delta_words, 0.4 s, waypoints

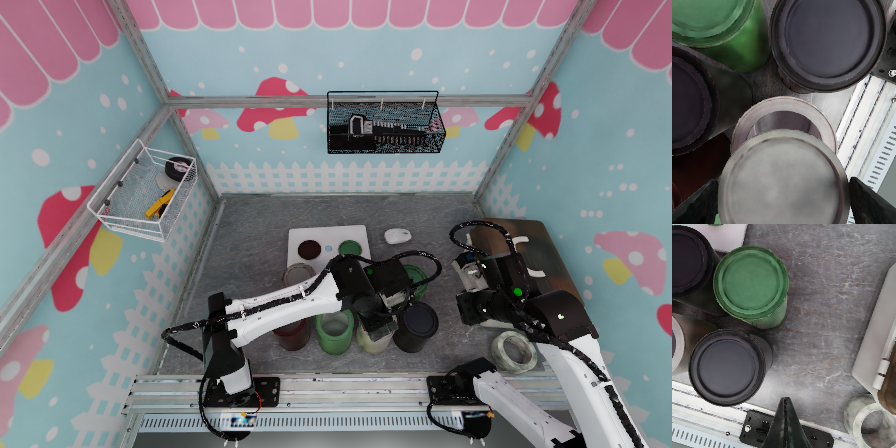R 300 638 273, -14 88 46, 95 0 30, 0. L 100 686 258, 29 95 12, 38 0 -93, 88. Camera 878, 0 78 63, 100 0 0

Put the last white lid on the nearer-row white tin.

R right 0 L right 13 down 16 away 5 tipnear 1 tipleft 1 close 1
